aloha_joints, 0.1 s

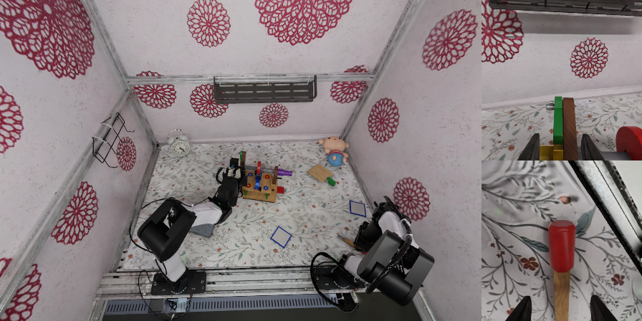R joints -42 70 35 -56 2 87, 114 -419 43, -3 -3 -100, -77 64 0, 46. L joints -39 99 43 54 -27 -1, 410 66 220, 98 -22 -2, -22 -98 1, 34. Camera -133 65 891, 64 -1 -77, -3 -100 -1
[-0.687, 1.724, 0.747, 0.938, -0.473, -0.025, 0.35, -0.734, 1.221, 0.607, -0.977, 0.039, 1.520, 0.47]

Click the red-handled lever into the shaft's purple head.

[-0.687, 1.724, 0.747, 0.938, -0.473, -0.025, 0.35, -0.738, 1.236, 0.565, -0.913, 0.038, 1.510, 0.47]
